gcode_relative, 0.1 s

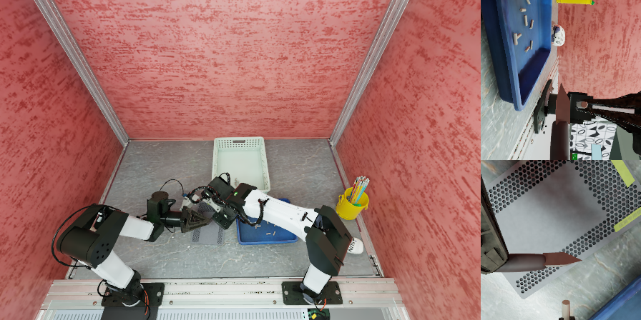R 227 2 119, 20 26 -94, 80 -61 0, 3. L 220 67 102, -4 -99 -14, 1 -14 99, 10. Camera -133 -58 888, 64 -1 -77, -1 -100 0

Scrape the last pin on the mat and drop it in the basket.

T1 G91 G1 X0.0 Y0.0 Z0.0 A0.0 B0.0 C0.0 S0.0
T2 G91 G1 X0.0 Y0.0 Z0.0 A0.0 B0.0 C0.0 S0.0
